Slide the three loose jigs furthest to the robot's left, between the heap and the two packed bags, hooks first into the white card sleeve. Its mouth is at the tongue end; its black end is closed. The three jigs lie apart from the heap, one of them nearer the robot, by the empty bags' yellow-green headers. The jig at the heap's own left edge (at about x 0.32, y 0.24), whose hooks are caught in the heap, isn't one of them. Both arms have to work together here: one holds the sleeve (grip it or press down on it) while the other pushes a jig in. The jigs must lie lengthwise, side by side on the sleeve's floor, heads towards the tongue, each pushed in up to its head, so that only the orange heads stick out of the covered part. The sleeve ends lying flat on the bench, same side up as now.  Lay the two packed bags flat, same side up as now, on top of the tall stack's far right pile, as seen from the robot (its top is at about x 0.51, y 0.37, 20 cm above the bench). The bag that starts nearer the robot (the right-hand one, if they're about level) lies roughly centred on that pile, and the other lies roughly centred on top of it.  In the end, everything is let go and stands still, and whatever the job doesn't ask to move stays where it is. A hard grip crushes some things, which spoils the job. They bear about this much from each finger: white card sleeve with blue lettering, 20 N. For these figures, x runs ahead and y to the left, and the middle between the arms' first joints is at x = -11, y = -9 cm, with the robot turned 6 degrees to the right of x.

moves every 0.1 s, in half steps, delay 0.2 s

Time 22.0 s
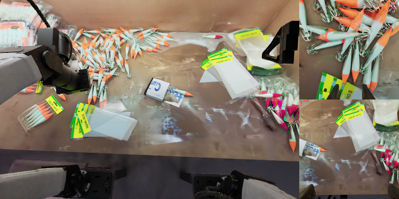C566 R569563301503589545600499496093 L437620316496596528598499519030

L414494503505442506500
L419500506505446506500
L437500511505456506500
L445496517510462508500
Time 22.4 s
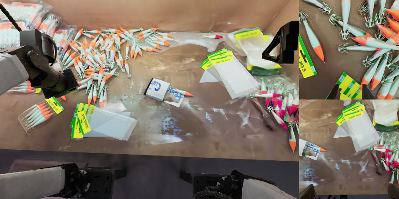C566 R569563301503589545600499496093 L423621314487596525588500548030

L451492520510468508500
L452490519511470509500
L457490518508474509500
L461488519509476510500
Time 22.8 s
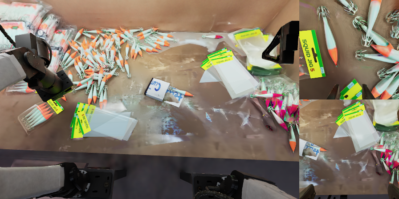C566 R569563301503589545600499496093 L417624313483596521579500562030

L465488518508480509500
L465486518508482509500
L464486517508482509500
L464486517508480509500
